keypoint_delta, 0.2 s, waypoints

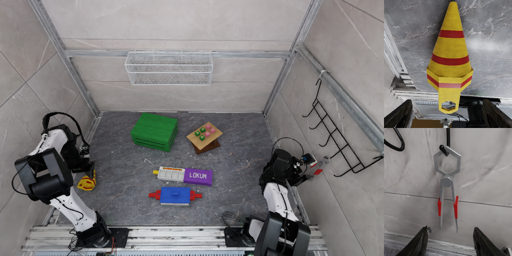R 489 683 353, 96 20 17, 17 1 -98, 55. L -501 780 360, 4 94 -34, 99 1 13, 87. Camera 877, 1 76 65, 100 -1 0

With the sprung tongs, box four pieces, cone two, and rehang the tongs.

R505502502501500496500499505 L500500500504500501495500499
